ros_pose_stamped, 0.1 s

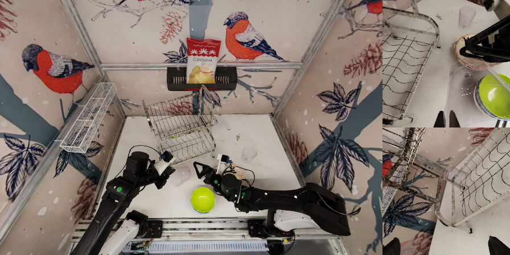R 227 20 204, 76 64 -14, 23 -47 -85, 90. L 190 148 244, 48 -67 -56, -81 -59 2, 5. Camera -111 62 898, 64 0 -77, -1 -100 -1
right_pose: {position: {x: 0.2271, y: 0.0200, z: 0.2042}, orientation: {x: -0.745, y: 0.127, z: -0.422, w: 0.501}}
right_gripper: {position: 0.0901}
left_pose: {position: {x: 0.1905, y: 0.1479, z: 0.2443}, orientation: {x: 0.789, y: -0.399, z: 0.412, w: 0.219}}
left_gripper: {position: 0.0049}

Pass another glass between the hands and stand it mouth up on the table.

right_pose: {position: {x: 0.2293, y: 0.0205, z: 0.1968}, orientation: {x: -0.754, y: -0.101, z: -0.549, w: 0.345}}
right_gripper: {position: 0.0900}
left_pose: {position: {x: 0.1667, y: 0.1666, z: 0.2283}, orientation: {x: 0.860, y: -0.359, z: 0.308, w: 0.191}}
left_gripper: {position: 0.0000}
